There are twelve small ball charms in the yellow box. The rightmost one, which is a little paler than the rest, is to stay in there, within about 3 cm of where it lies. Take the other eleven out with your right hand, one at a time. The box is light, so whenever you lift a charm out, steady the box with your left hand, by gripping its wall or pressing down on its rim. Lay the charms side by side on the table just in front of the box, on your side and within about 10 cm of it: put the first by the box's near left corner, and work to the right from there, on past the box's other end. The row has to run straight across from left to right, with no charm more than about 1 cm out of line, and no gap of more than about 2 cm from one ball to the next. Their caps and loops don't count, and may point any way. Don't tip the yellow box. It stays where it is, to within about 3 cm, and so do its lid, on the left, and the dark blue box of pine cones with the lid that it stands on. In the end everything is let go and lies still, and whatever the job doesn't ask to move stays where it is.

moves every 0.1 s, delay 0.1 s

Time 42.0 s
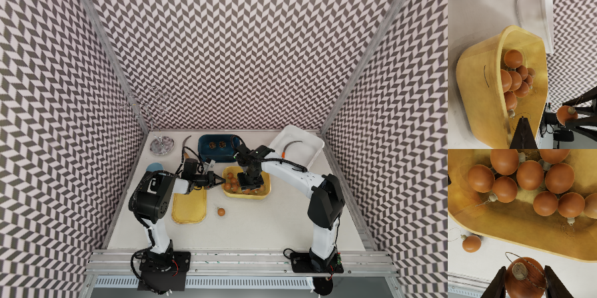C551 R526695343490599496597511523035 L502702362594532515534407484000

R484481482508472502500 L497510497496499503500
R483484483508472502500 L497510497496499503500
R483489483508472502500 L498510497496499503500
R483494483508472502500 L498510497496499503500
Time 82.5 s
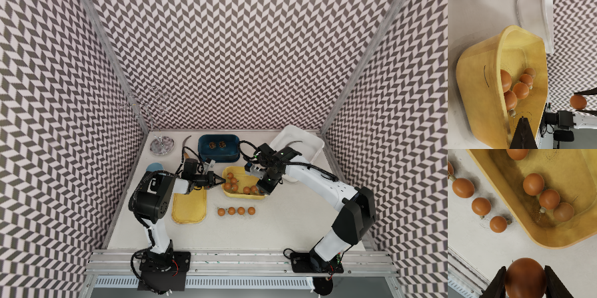C551 R545689338488599501558506581035 L502702361594532515534407484000

R504520476505480502500 L498510497496499503500
R502525481505481502500 L497510497496499503500
R499529490506481502500 L498510497496499503500
R495530497507480503500 L497510497496499503500
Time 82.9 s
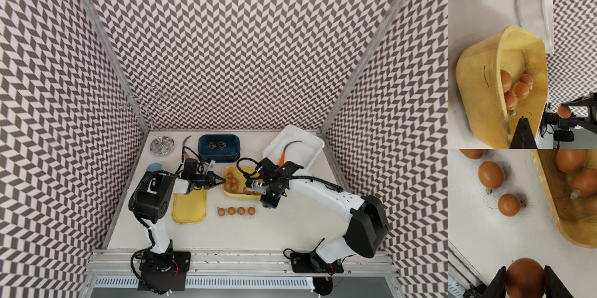C551 R548698329491600499542505590035 L502702361594532515534407484000

R493530502507481504500 L498510497496499503500
R492527505506483504500 L498510497496499503500
R492524506505485503500 L497510497496499503500
R493521506505487503500 L497510497496499503500
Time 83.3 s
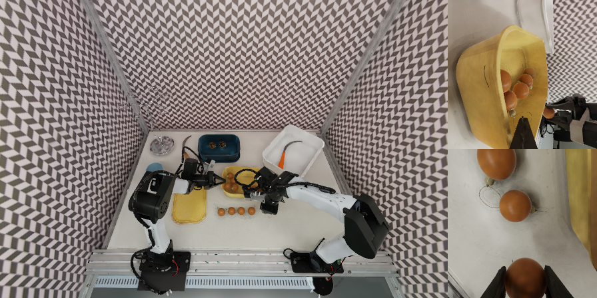C551 R548709327490600500528502596035 L502702361594532515534407484000

R494517504504489502500 L497510497496499503500
R495510503503492502500 L498510497496499503500
R495508503502495502500 L498510497496499503500
R497507501501496502500 L497510497496499503500
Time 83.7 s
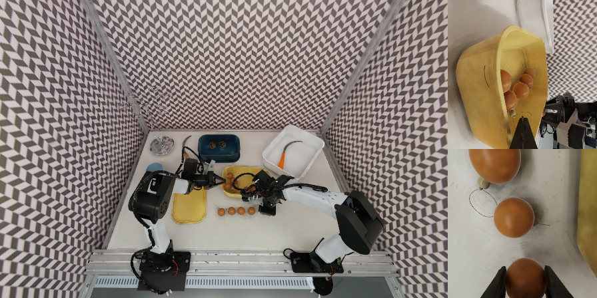C551 R546715329489599502520500598035 L502702361594532515534407484000

R499509499501497501500 L497510497496498503500
R499509498 L497510497496499503500
R499509499 L497510497496499503500
R498508499 L498510497496499503500
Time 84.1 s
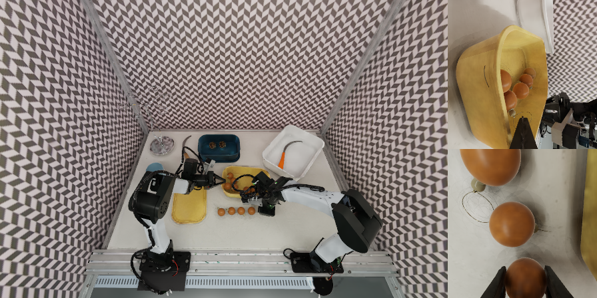C551 R546718329489599503518499598035 L502702361594532515534407484000

R498506499 L498510497496499503500
R499503499 L497510497496499503500
L497510497496499503500
L498510497496499503500
